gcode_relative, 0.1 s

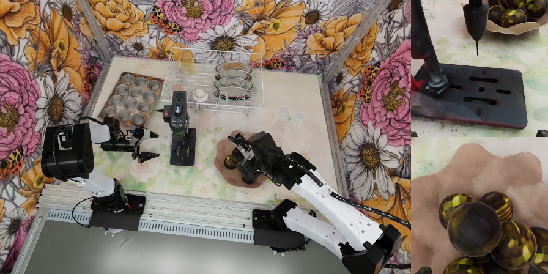R 179 -156 153, 43 28 -86, 75 -65 17, 72. L 227 196 83, 21 -93 -30, -97 -22 1, 83. Camera -133 -23 895, 46 3 -89, 10 -99 2

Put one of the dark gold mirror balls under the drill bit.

T1 G91 G1 X2.5 Y3.8 Z-9.3 A-1.5 B-1.2 C2.6 S71.0
T2 G91 G1 X0.0 Y0.0 Z0.0 A0.0 B0.0 C0.0 S82.8
